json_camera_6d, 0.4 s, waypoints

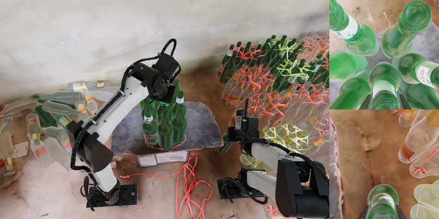R 348 106 888, 5 -12 99, 100 2 -5, 28. L -2 -54 734, 16 14 98, 95 25 -19, 28. Camera 827, -3 -56 -83
{"right": {"position": [0.348, 0.106, 0.888], "rotation": [0.018, -0.993, -0.118, 0.998, 0.024, -0.050], "gripper": 0.028}, "left": {"position": [-0.002, -0.054, 0.734], "rotation": [0.269, -0.959, 0.092, 0.949, 0.248, -0.194], "gripper": 0.028}}

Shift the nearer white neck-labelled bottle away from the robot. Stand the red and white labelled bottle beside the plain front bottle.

{"right": {"position": [0.350, 0.078, 0.872], "rotation": [0.016, -0.994, -0.111, 0.999, 0.021, -0.046], "gripper": 0.000}, "left": {"position": [0.001, -0.075, 0.729], "rotation": [0.265, -0.959, 0.098, 0.951, 0.244, -0.189], "gripper": 0.000}}
